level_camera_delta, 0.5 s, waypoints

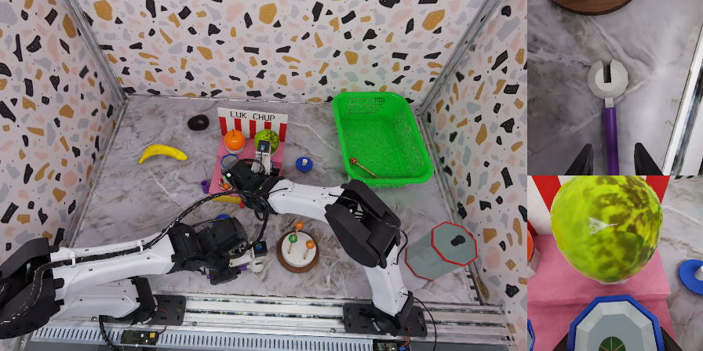R 15 763 498, 16 53 83, 98 -1 -18, 55. L -58 793 210, 36 93 7, 20 -1 -98, 31. Camera 843, 2 85 53, 100 -2 0

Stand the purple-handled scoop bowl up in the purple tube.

R500500500500500500494 L485506499492497534499
